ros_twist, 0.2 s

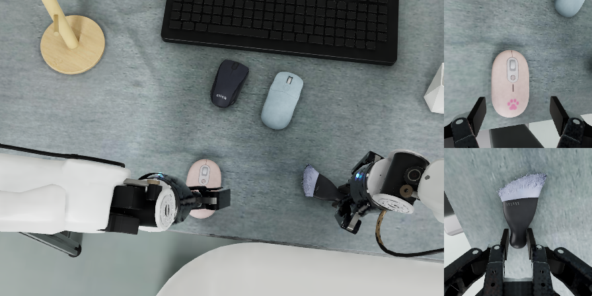R 311 -165 29, 7 19 -98, 94 -34 0, 28. L 293 80 66, 32 -30 -90, -4 -95 30, 78. Camera 94 25 981, 29 2 -96, 8 -100 0

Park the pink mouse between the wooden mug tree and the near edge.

right_twist: {linear: {x: 0.001, y: 0.003, z: -0.032}, angular: {x: 0.00, y: 0.00, z: 0.00}}
right_gripper: {position: 0.000}
left_twist: {linear: {x: 0.000, y: -0.013, z: -0.017}, angular: {x: 0.80, y: -0.25, z: 0.07}}
left_gripper: {position: 0.079}
